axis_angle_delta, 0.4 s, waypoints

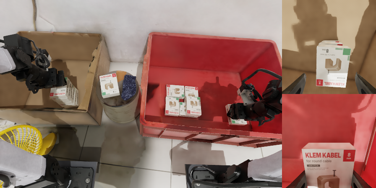R 261 -416 79, 16 0 -99, -2 -100 -1, 65. L 342 373 178, 25 4 -97, 19 -98 1, 83. Camera 46 6 730, 43 1 -90, 3 -100 0

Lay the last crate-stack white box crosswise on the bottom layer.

right position: 2.4 8.6 5.5; rotation: -0.05 -0.11 0.99 32.9; gripper: 5.4
left position: 0.0 0.0 0.0; gripper: 8.4
